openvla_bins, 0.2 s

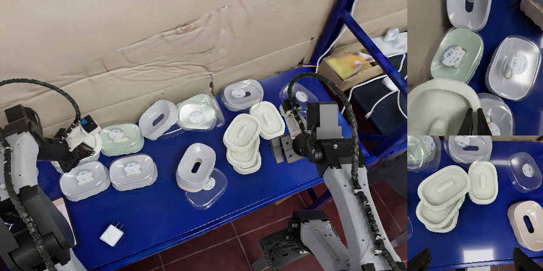R 223 14 849, -15 -8 99, 94 -32 12, 92. L -313 44 889, 47 9 88, 58 72 -38, 8. Camera 922, 0 -46 -89

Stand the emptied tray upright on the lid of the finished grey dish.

114 126 125 126 125 127 255 122 126 133 127 128 126 0
